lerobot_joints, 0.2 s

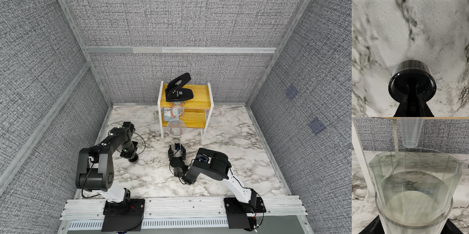R joints 64 135 52 70 59 11, 330 40 48, 99 8 -11, 8 -100 0, 61. L joints 0 91 55 -54 0 -77, 259 303 61, 1 0 -100, 97 -22 1, 14. Camera -135 58 882, 65 -2 -76, -1 -100 1
{"right_j1.pos": 63.7, "right_j2.pos": 134.7, "right_j3.pos": 52.3, "right_j4.pos": 69.6, "right_j5.pos": 58.8, "right_j6.pos": 11.4, "right_grip.pos": 66, "left_j1.pos": -0.3, "left_j2.pos": 90.7, "left_j3.pos": 55.4, "left_j4.pos": -54.4, "left_j5.pos": -0.2, "left_j6.pos": -77.5, "left_grip.pos": 15}

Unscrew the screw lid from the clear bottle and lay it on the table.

{"right_j1.pos": 62.5, "right_j2.pos": 136.1, "right_j3.pos": 53.4, "right_j4.pos": 69.9, "right_j5.pos": 56.1, "right_j6.pos": 10.7, "right_grip.pos": 22, "left_j1.pos": -0.3, "left_j2.pos": 91.9, "left_j3.pos": 55.3, "left_j4.pos": -53.3, "left_j5.pos": -0.2, "left_j6.pos": -77.5, "left_grip.pos": 0}
